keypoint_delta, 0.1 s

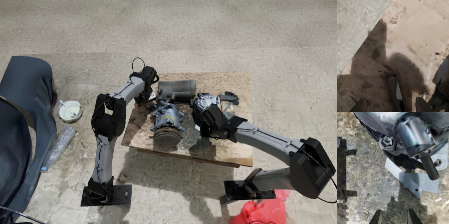R 174 809 386, -16 89 42, 98 19 -3, 30. L -128 856 578, -8 97 22, 88 -3 47, 54. Camera 901, 0 86 51, 100 0 0

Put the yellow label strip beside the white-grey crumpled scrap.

R521506502533497525534500490 L499502499504500501496500496
